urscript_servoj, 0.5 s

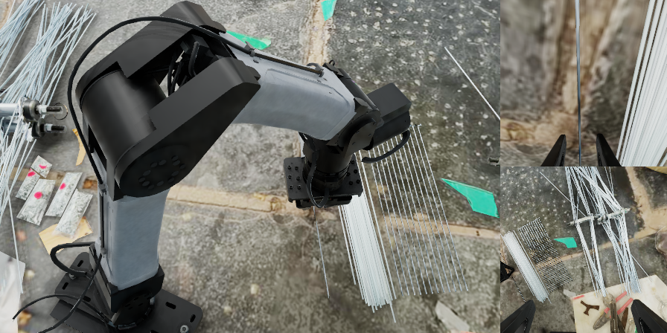R joints -12 76 97 -83 -7 -11, 274 -251 310, 47 2 -88, 2 -100 -2, 95. L joints -35 105 62 -47 0 -65, 255 42 13, 0 0 -100, 51 -86 0, 31. Camera -79 -3 694, 44 21 -87, 43 -90 0
servoj([-0.2043, 1.3292, 1.6858, -1.4548, -0.1146, -0.1920]) # right
rq_move(0) # right
servoj([-0.6064, 1.8376, 1.0783, -0.8159, -0.0012, -1.1416]) # left
rq_move(172) # left

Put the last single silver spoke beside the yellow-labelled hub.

servoj([-0.6074, 1.8375, 1.0778, -0.8155, -0.0021, -1.1432]) # left
rq_move(255) # left
